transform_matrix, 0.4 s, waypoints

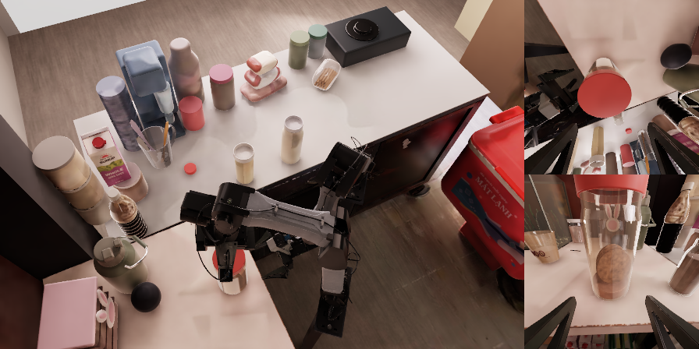R 238 194 58, 78 62 -10, 62 -78 2, 92. L 316 236 239, 11 0 -99, 94 32 11, 92. Camera 125 590 1209, 14 -51 -85, -96 -26 0
right matrix: 0.066 0.620 0.782 0.238 0.072 -0.784 0.616 0.194 0.995 0.015 -0.097 0.058; gripper: 0.092
left matrix: -0.321 0.940 0.115 0.316 0.947 0.323 0.000 0.236 -0.037 0.109 -0.993 0.239; gripper: 0.092

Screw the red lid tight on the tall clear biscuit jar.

right matrix: 0.051 0.603 0.796 0.239 0.049 -0.798 0.601 0.197 0.997 0.008 -0.071 0.058
left matrix: -0.331 0.944 0.016 0.313 0.944 0.331 0.003 0.232 -0.003 0.016 -1.000 0.215
